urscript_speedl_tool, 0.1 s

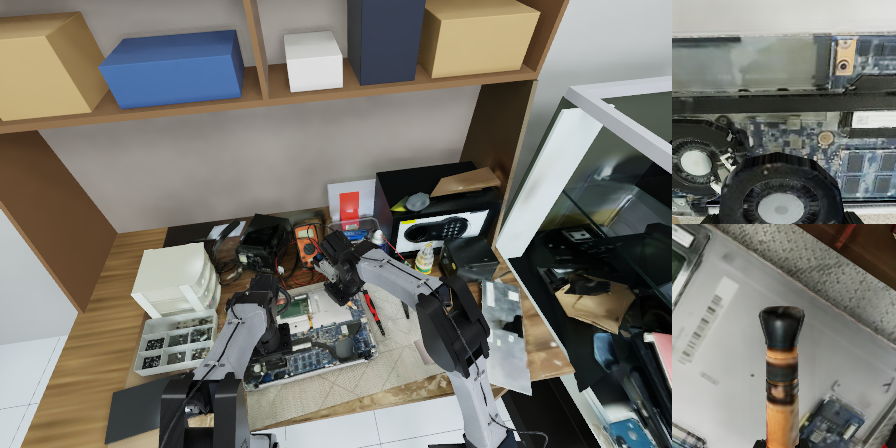R -12 800 479, -19 96 20, 69 -2 72, 13. L -177 795 312, 0 100 1, 97 0 23, 52. Camera 866, -2 73 69, 100 3 0

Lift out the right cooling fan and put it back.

speedl(in_tool([-0.007, -0.017, 0.089, 0.00, -0.05, 0.01]), a=5) # right
rq_move(255) # right
speedl(in_tool([0.005, 0.002, -0.004, 0.00, 0.00, 0.00]), a=5) # left
rq_move(138) # left
